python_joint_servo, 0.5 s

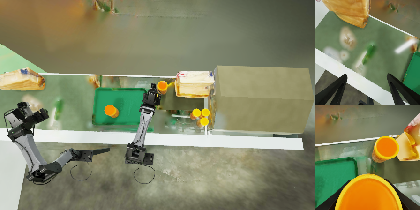R joints -11 97 80 -35 -2 -5, 446 -308 162, 60 -7 -80, -10 -99 1, 71. L joints 35 73 77 -60 4 4, 265 408 240, 49 28 -83, 50 -87 0, 92. Camera 138 -340 1262, 22 0 -98, 5 -100 1
right.servo_j([-0.197, 1.699, 1.395, -0.611, -0.040, -0.089])
right.gripper.move(0.071)
left.servo_j([0.614, 1.269, 1.344, -1.044, 0.064, 0.076])
left.gripper.move(0.092)

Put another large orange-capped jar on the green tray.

right.servo_j([0.081, 1.653, 1.411, -0.568, -0.137, -0.158])
right.gripper.move(0.045)
